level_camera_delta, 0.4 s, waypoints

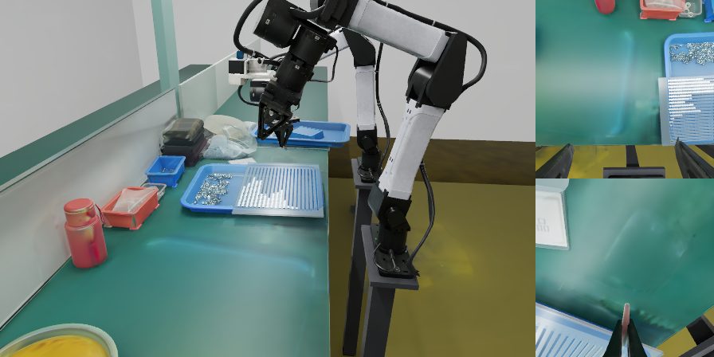R 48 448 1276, 3 100 3, 89 -4 46, 4. L -4 225 750, -46 89 7, 13 -2 99, 92. Camera 527, 0 41 91, 100 0 0

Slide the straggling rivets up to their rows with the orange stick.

R501531526481495493496 L500500500500500500501
